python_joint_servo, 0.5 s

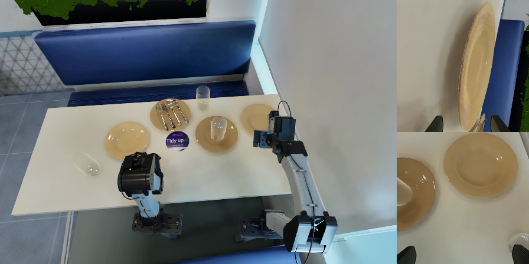R joints 1 70 62 -42 -1 0, 336 -226 210, 62 1 -78, 1 -100 -1, 92. L joints 5 101 8 64 -35 -107, 293 358 41, 66 65 -39, 28 27 92, 45. Camera -117 46 1003, 51 2 -86, 4 -100 0
right.servo_j([0.009, 1.230, 1.075, -0.737, -0.010, 0.002])
right.gripper.move(0.092)
left.servo_j([0.096, 1.766, 0.146, 1.122, -0.614, -1.872])
left.gripper.move(0.045)

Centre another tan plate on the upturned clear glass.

left.servo_j([0.210, 1.912, 0.273, 1.182, -0.494, -1.786])
left.gripper.move(0.044)
